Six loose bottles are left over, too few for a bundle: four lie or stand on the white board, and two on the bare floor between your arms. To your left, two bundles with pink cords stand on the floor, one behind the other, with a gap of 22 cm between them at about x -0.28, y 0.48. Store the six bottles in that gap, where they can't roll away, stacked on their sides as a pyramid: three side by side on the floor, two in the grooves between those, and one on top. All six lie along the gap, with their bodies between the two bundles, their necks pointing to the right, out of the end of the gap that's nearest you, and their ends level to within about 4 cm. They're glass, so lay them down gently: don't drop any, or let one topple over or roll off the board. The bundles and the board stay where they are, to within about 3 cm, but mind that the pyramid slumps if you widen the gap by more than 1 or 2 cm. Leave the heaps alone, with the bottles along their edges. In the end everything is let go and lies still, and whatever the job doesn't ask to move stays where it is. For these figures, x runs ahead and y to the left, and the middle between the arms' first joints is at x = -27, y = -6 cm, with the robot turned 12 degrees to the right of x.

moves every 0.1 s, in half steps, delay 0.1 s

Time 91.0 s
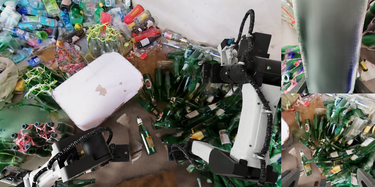C569 R573635323500589546600500501094 L393702221458590489511516598064

L475622443500432510490
L486624453496444502490
L492606462494458502490
L494596464492468500490
L494574468490476502490
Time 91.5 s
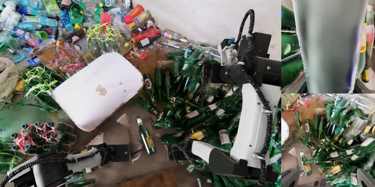C569 R573635323500589546600500501094 L402734220481597487483510598064

L497564470490480500490
L491542472492484502490
L487528473492488504490
L474508469490490509490
L464496464487492513490
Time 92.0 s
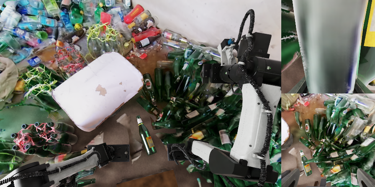C569 R573635323500589546600500501094 L409747222492599489478509597064

L464490466489494513490
L466490468489494511490
L467490470489494511490
L467490470490494509490
L471490473490494509490
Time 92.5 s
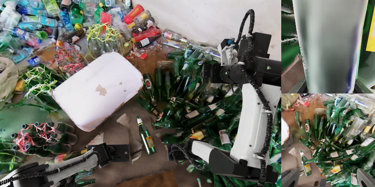C569 R573635323500589546600500501094 L407746221490599487478510597064

L481494479494496508490
L493496490496496504490
L500498496
hold
hold
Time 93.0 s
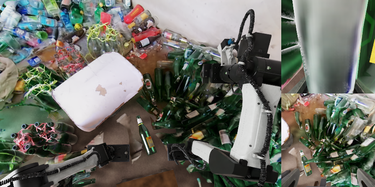C569 R573635323500589546600500501094 L404746218486598483475513596064

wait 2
L506504502
L510508506502502498490
L512508507
L517514511504502494490
L521516513504502492490
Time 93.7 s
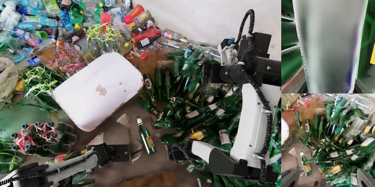C569 R573635323500589546600500501094 L404746218486598483475513596064

L521516513504502492490
L519518513504502492490
L519520513504502492490
L517518513504502492490
L514520509504502494490
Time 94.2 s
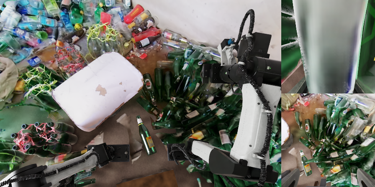C569 R573635323500589546600500501094 L407749219490598485475512596064

L508518506
L504518506
L502518504
L500520504
L500518502
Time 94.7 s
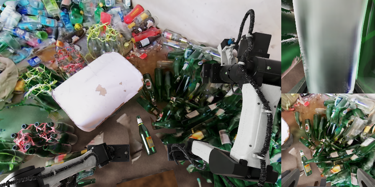C569 R573635323500589546600500501094 L408752220491599486475512596064

L500518504
L500518504
L502520506
L507518510
L513514517506502496490
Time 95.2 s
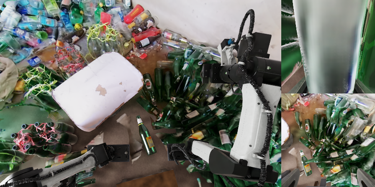C569 R573635323500589546600500501094 L406753218490598482475515596064

L515514519508502494490
L517514521508502494490
L517512521510504494490
L517510523510504494490
L500500500500500500490
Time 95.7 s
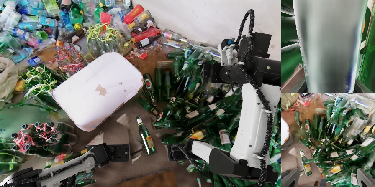C569 R573635323500589546600500501094 L406754217489598481474516595064

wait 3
L500500500500500500514
L500500500500500500510
L500500500500500500509
hold
hold
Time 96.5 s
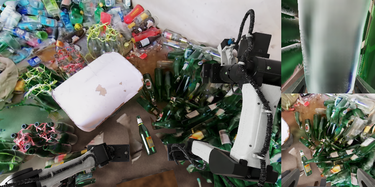C569 R573635323500589546600500501094 L405754217489598481474515595074

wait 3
L514490507502500494500
L525482513505498488500
L533462522507500484500
L539442528509502480500
L528420537511518485500
L522410549513532489500
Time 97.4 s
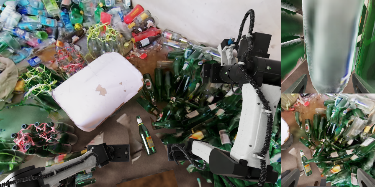C569 R573635323500589546600500501094 L407747218492598483475514596074

L518402573514554491500
L522398591514568493500
L517390605512580501500
L515386611510586506500
L516388619506592510500
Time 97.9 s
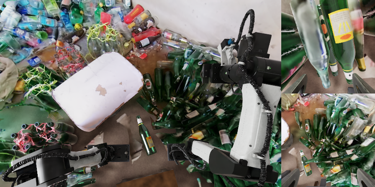C569 R573635323500589546600500501094 L403724232480597491511512599074

L518392625501596514500
L531404634499602514500
L541414636497604514500
L553426641497606516500
L559434641495608518500
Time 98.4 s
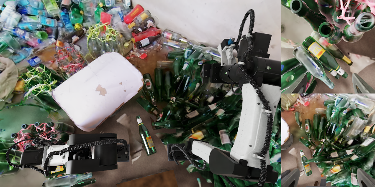C569 R573635323500589546600500501094 L401701257460591508565522573074

L571440642495610520500
L577446640495612522500
L589456635497614522500
L598462629497614524500
L610468620499614524500
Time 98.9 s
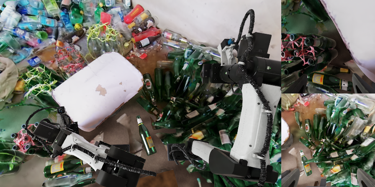C569 R573635323500589546600500501094 L415690286461585537592537512074

L619474612499614524500
L629482596499612522500
L638486585499612520500
L645490569503612522500
L649490557505612522500
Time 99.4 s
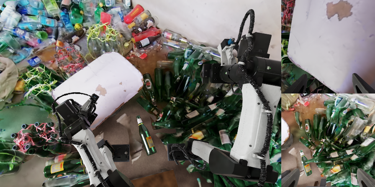C569 R573635323500589546600500501094 L440688306488582556570547447074

L652494544509614522500
L653498534513614523500
L653510522515612521500
L656518514517612521500
L656532500517612519500
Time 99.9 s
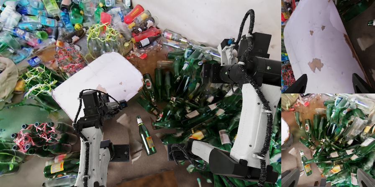C569 R573635323500589546600500501094 L468688312518580557517555418074

L655536490519610517500
L653544478521608515500
L652550467521606513500
L648556453520598509500
L643564445518590507500
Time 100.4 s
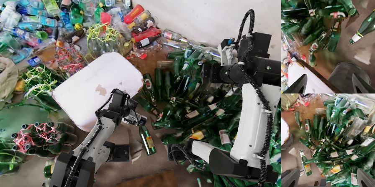C569 R573635323500589546600500501094 L500702304545584531448552433074

L628578428510576506500
L612588421504564506500
L580598414495546512500
L554606411491532516500
L524600417489518519500
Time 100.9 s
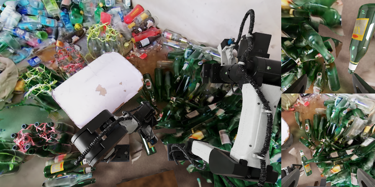C569 R573635323500589546600500501094 L520724283543590501417540461074

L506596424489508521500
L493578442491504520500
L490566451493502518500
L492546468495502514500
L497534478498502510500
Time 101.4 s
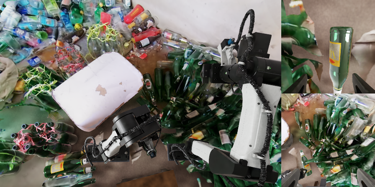C569 R573635323500589546600500501094 L517741268527596488409521465074

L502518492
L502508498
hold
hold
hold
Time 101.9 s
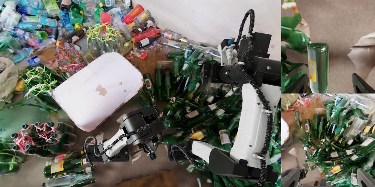C569 R573635323500589546600500501094 L517743267526596488409520465074

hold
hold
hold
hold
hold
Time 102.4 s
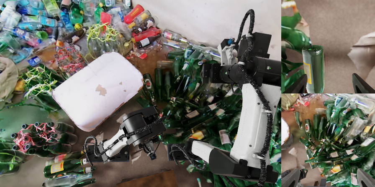C569 R573635323500589546600500501094 L517744267525596489408520465074

L504504500500502500509
L508508502502502498509
L508510502502502498505
L508514500
L512512503502502496500
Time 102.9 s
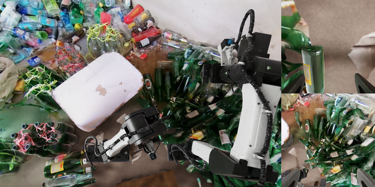C569 R573635323500589546600500501094 L518745267525596489408520466082

L514512505504502494500
L514512505504502494500
L514512505504502494500
L516510505504502494500
L516510507504502492500
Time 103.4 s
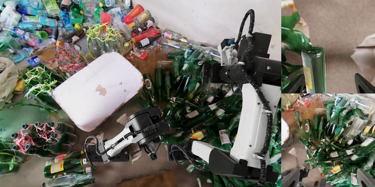C569 R573635323500589546600500501094 L520748267526596490408522467082

L516512507504502492500
L514512505504502494500
L516512505504502492500
L518512505504502492500
L516512507504502492500
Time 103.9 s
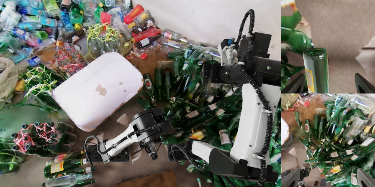C569 R573635323500589546600500501094 L522750268529595492408525469082

L516510507504502492500
L518510507504502492500
L516510505504502494500
L514512505504504494500
L514512505506502492500
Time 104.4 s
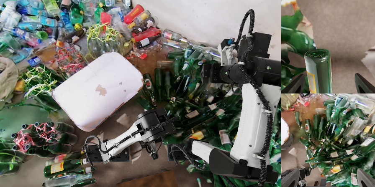C569 R573635323500589546600500501094 L524753269531595493409528470082

L512512505506502494500
L514512505506502492500
L518512509506502492500
L516510509504502492500
L514510509506500492500
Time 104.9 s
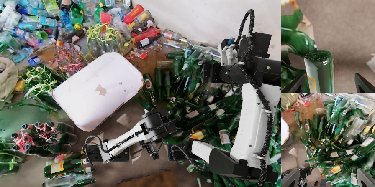C569 R573635323500589546600500501094 L526756269533594495409531471082

L514510507506500492500
L512510507506502494500
L514510509506500494500
L515510511506500492500
L514512509506500492500
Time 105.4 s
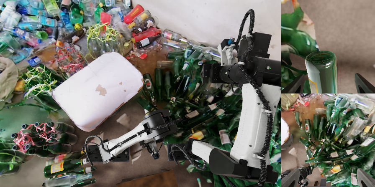C569 R573635323500589546600500501094 L527758270536593498410534473082

L512512509508500494500
L514510509508498494500
L515508511508498492500
L513510513508496492500
L511510515510496494500
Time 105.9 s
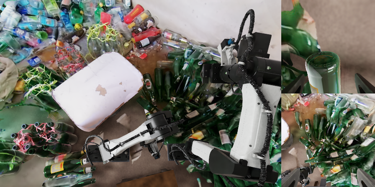C569 R573635323500589546600500501094 L529761271537593501411536473082

L511510513510496494500
L513508515510496494500
L511510517510494494500
L507508516510494496500
L507510516512492497500
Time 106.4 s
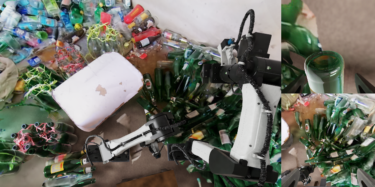C569 R573635323500589546600500501094 L530763273538592506412538473082

L505510516512492499500
L505510516512492499500
L503508518512490499500
L503510518514490499500
L503510516514490501500
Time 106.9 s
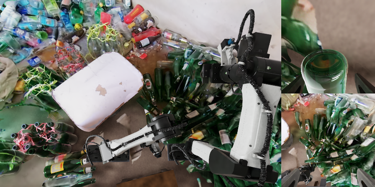C569 R573635323500589546600500501094 L531766275537592513412539472082

L503510518514488501500
L503508522516486501500
L499506518514488501500
L495506518514486503500
L495506518516486505500
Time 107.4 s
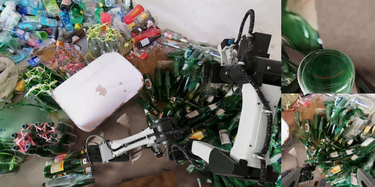C569 R573635323500589546600500501094 L532768277535591523413540471082

L495504516512488503500
L491504512508492504500
L484506507504494504500
L484506505502496504500
L484506503502496504500
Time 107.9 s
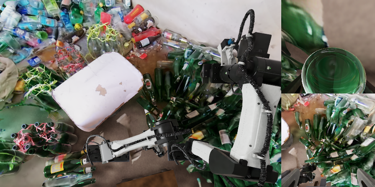C569 R573635323500589546600500501094 L533768278534590528415542469082

L486504503
L488504503
L492502502
L494502502
hold
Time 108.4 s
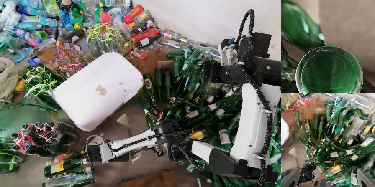C569 R573635323500589546600500501094 L532768279533590529415541468082

hold
L500500500500500500460
L500500500500500500460
L500500500500500500460
L500500500500500500460
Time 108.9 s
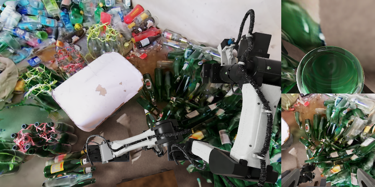C569 R573635323500589546600500501094 L532768279533590529415542468066

L500500500500500500460
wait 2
L486502495498506510490
L472502491495512520490
L457496484491520528490
L441490479486526537490
L423484476482528543490
L411476472480528545490
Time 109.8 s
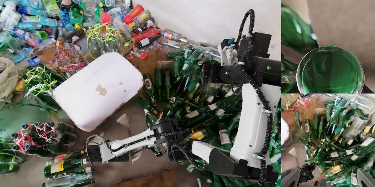C569 R573635323500589546600500501094 L529768278526593525410533472066

L413464468476526543490
L426454466474526535490
L442444463469524526490
L450438461467522522490
L441432443455518524490
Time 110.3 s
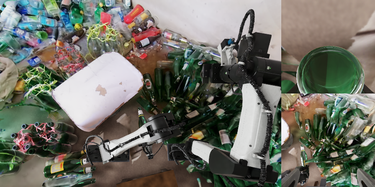C569 R573635323500589546600500501094 L513762272503600507402505480066

L426426424444516529490
L416404412432506533490
L413382404424496536490
L444350427424476530490
L471330448427460522490
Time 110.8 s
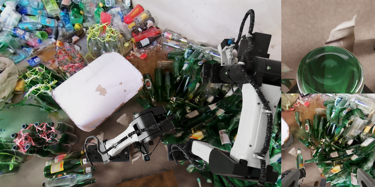C569 R573635323500589546600500501094 L504747263489596476403484480066

L495310474435438517490
L511298489443424513490
L509290488447410519490
L503286482447400525490
L499290486448392531490
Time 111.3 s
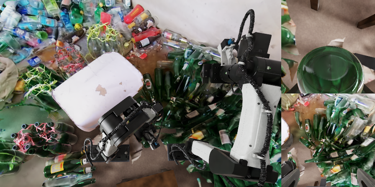C569 R573635323500589546600500501094 L510715271507589455422477442066

L500292492450386534490
L491306516460388532490
L480316537471392529490
L449346562483398525490
L422372576491404524490
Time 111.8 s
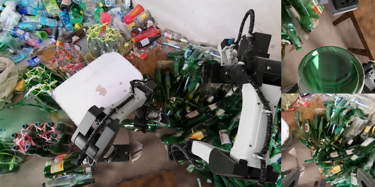C569 R573635323500589546600500501094 L510685286526588460479465409066

L386410572495412526490
L363438563495420528490
L346458538493426530490
L339466522493430530490
L336474498491430528490
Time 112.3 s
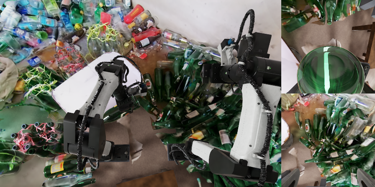C569 R573635323500589546600500501094 L487679305529593476533467412066

L335478482489428525490
L338482456485426523490
L343488436481426521490
L354492411477422519490
L365496391475420517490
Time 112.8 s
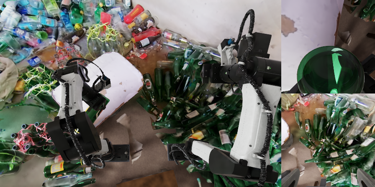C569 R573635323500589546600500501094 L447681305523597488582474449066

L380498372473414513490
L391498364473410513490
L405500357473406511490
L415502352475404511490
L423508346475398511490
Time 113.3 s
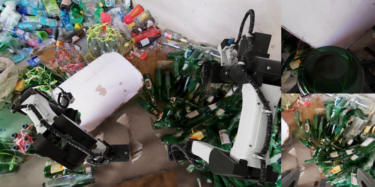C569 R573635323500589546600500501094 L422684284523597489597478507066

L430516344475396511490
L433530347478392509490
L433540351480390509490
L429554360481392511490
L420564370483394513490
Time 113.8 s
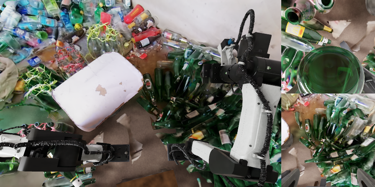C569 R573635323500589546600500501094 L404693250523597496561489579066

L409578389485402513490
L401586401487408515490
L408592415489418513490
L417596428491426512490
L433586443496436510490
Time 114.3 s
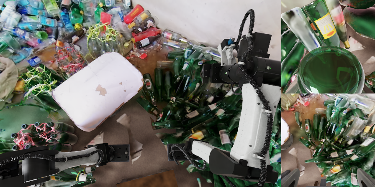C569 R573635323500589546600500501094 L388717230522598501507497600066

L440578455498444508490
L454558466498456506490
L461546472500464506490
L473528483504474504490
L483516487506482502490
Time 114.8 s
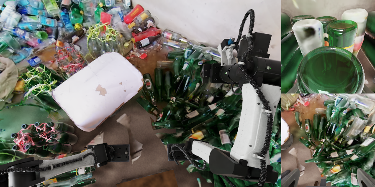C569 R573635323500589546600500501094 L381733223520598502482502598066

L488500493506488500490
L492490500506492500490
L496484504506496500490
L498482504506496500490
L498482504506498500490
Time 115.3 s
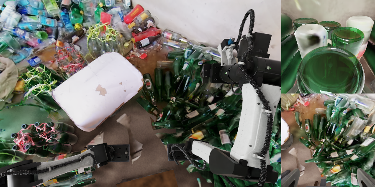C569 R573635323500589546600500501094 L380736221519598502477502597066

L498482504506498500490
L500482504506498500490
L502484504
L506486502
L506486502
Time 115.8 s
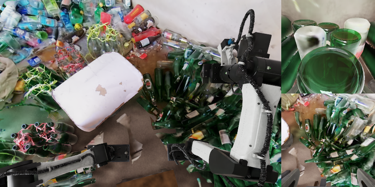C569 R573635323500589546600500501094 L379735222518598505476499597066

L502488502
L498490500
L496490500
L494492498
L494492498
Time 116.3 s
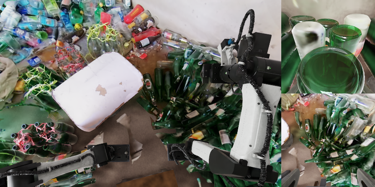C569 R573635323500589546600500501094 L380735222520598506475499597066

L494492498
L494492498
L496494498
hold
hold
hold
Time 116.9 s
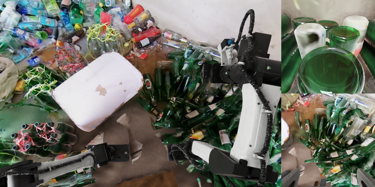C569 R573635323500589546600500501094 L379734222518598506475499597066

hold
L500508498
L496514498
L496516496
L496522496
L498528496500500502490
L500532496
L500538498
L500544498
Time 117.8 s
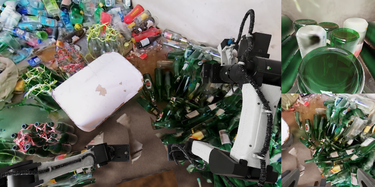C569 R573635323500589546600500501094 L378733221517598505475499597066

L502546500
L504552500
L506558502
L508560502
L510560502
